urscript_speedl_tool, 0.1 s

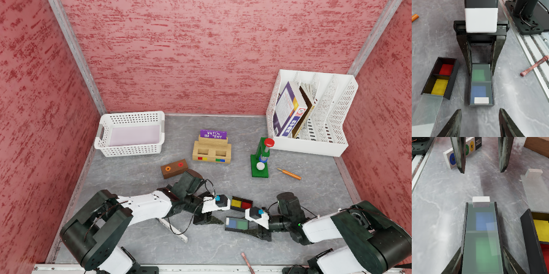R 165 864 299, -86 50 11, 13 -1 99, 44. L 71 807 313, 82 57 -10, -12 1 -99, 44. Camera 884, 2 77 64, 100 -2 0

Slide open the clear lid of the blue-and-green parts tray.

speedl(in_tool([0.000, 0.000, 0.000, 0.00, 0.00, 0.00]), a=5) # right
rq_move(254) # right
speedl(in_tool([-0.023, 0.000, 0.041, -0.03, -0.02, -0.03]), a=5) # left
rq_move(134) # left
